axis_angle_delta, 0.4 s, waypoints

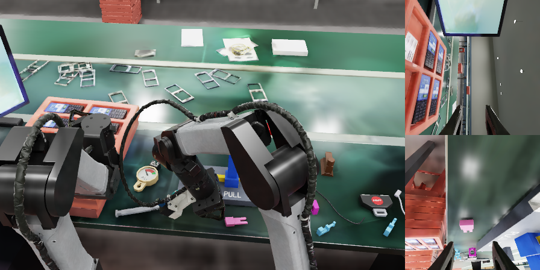R 270 -27 54, 14 -38 -91, 97 25 5, 45. L 381 328 211, 75 66 1, -1 0 100, 29. Camera -262 -45 730, 76 8 -64, 10 -99 0

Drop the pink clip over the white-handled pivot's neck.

right position: -0.7 -0.7 0.1; rotation: -0.69 0.72 0.01 3.3; gripper: 4.6
left gripper: 3.0
